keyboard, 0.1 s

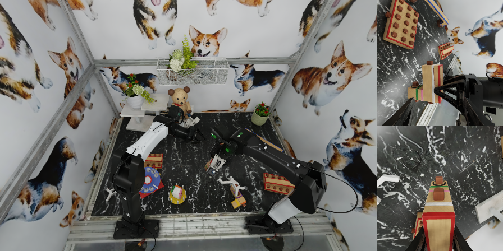R 130 707 391, -23 96 18, -82 -29 50, 31. L 58 645 460, 87 49 -9, 43 -83 -34, 61. Camera 884, 0 76 65, 100 0 0

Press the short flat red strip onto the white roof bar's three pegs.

R> a2 r2 s1 j1 x31 L> d2 f1 s1
